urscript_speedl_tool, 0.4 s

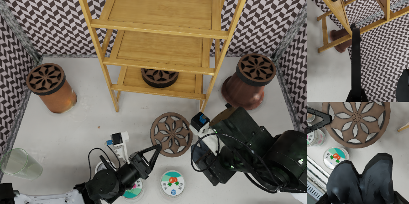R 136 560 169, -26 92 29, 75 0 67, 73. L 2 640 216, 73 3 68, 30 -91 -29, 9. Camera 830, -1 86 51, 100 1 0

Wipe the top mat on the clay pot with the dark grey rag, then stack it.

speedl(in_tool([0.000, 0.000, 0.000, 0.00, 0.00, 0.00]), a=5) # right
rq_move(168) # right
speedl(in_tool([0.000, 0.002, 0.000, -0.01, 0.01, 0.00]), a=5) # left
rq_move(255) # left
